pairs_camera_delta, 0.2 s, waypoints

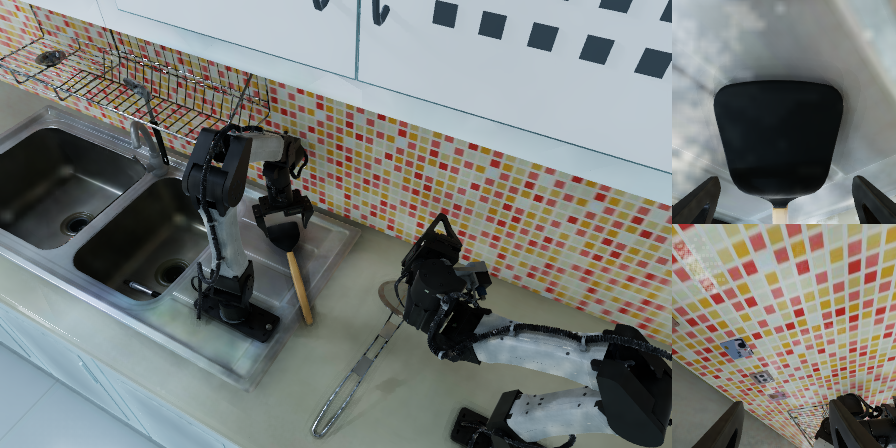R 180 9 931, 23 -75 62, -29 55 78, 59. L -127 11 1273, 5 76 65, 96 -23 19, 93. Camera 994, 0 -67 -74

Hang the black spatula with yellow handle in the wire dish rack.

R: position x=+0 y=+0 z=+0 rotation rx=+0.1 ry=-0.1 rz=+0.1 grip=+1 | L: position x=+3 y=+7 z=+8 rotation rx=+0.7 ry=+1.9 rz=-1.0 grip=+1
